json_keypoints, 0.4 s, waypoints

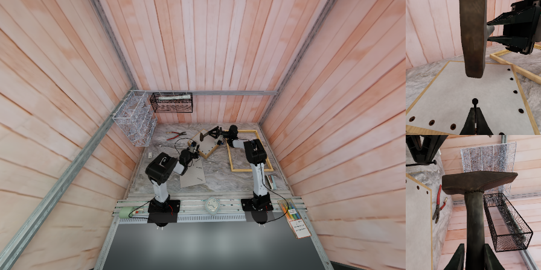R 485 -12 171, 10 99 4, 10 -5 99, 21. L 396 84 112, 84 -53 -13, -53 -85 -1, 1. Camera -114 66 878, 63 -2 -77, -2 -100 1
{"right": {"points": [472.8, -130.9, 165.9, 483.1, -10.6, 150.1, 487.3, -12.6, 190.9]}, "left": {"points": [294.9, 147.5, 128.2, 389.8, 75.1, 112.2, 401.2, 93.2, 112.4]}}

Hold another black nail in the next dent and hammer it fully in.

{"right": {"points": [464.6, -126.5, 167.6, 476.1, -6.7, 163.4, 477.9, -7.9, 183.3]}, "left": {"points": [294.2, 146.8, 114.7, 389.4, 74.9, 98.4, 400.1, 91.8, 98.5]}}
